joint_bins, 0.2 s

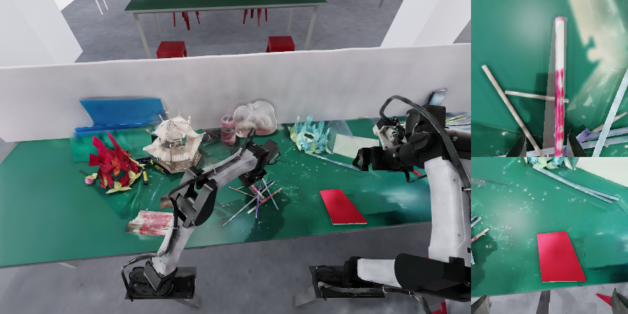R joints -13 77 99 -84 -7 -10, 273 -350 307, 49 2 -87, 0 -100 -2, 92. L joints -44 131 115 -67 -14 -78, 368 10 69, 27 9 -96, 56 -83 8, 30. Camera -117 60 825, 63 1 -78, 0 -100 -1

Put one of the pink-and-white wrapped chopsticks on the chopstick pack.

128 128 128 128 128 128 255 128 129 124 133 128 127 80
